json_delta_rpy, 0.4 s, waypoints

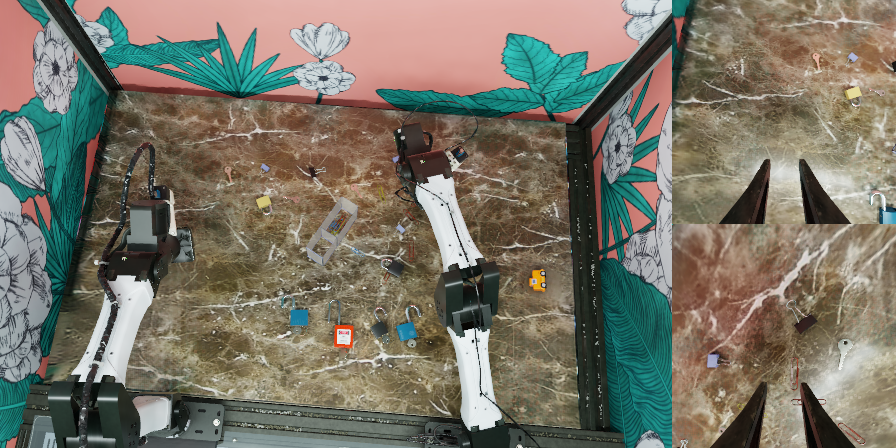R 530 -179 47, 24 -17 -96, -78 -62 -8, 33. L 353 324 126, 47 3 -88, 15 -99 5, 29. Camera 61 -17 1226, 30 2 -95, 8 -100 0

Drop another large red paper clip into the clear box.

{"right": {"position": {"x": -5.7, "y": -3.1, "z": -5.4}, "rotation": {"roll": -1.2, "pitch": 1.9, "yaw": 0.0}, "grip": 0.33}, "left": {"position": {"x": 0.0, "y": 0.6, "z": 0.0}, "rotation": {"roll": -0.4, "pitch": -0.1, "yaw": 0.0}, "grip": 0.31}}
